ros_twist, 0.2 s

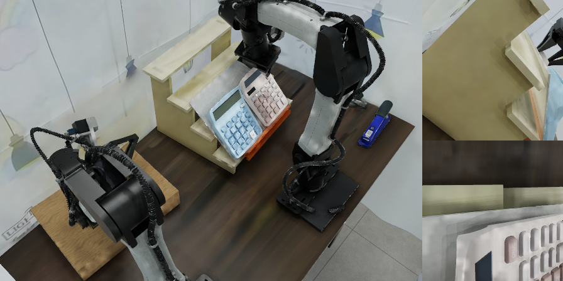R 264 -336 180, 1 -33 -94, -99 -10 2, 40. L 341 54 164, 17 -99 -3, -65 -13 75, 14. Camera -199 353 881, 43 -46 -77, -73 -68 0

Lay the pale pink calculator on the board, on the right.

right_twist: {linear: {x: 0.014, y: 0.012, z: 0.147}, angular: {x: -0.09, y: -0.30, z: -0.02}}
right_gripper: {position: 0.042}
left_twist: {linear: {x: 0.000, y: 0.000, z: 0.000}, angular: {x: 0.00, y: 0.00, z: 0.00}}
left_gripper: {position: 0.014}
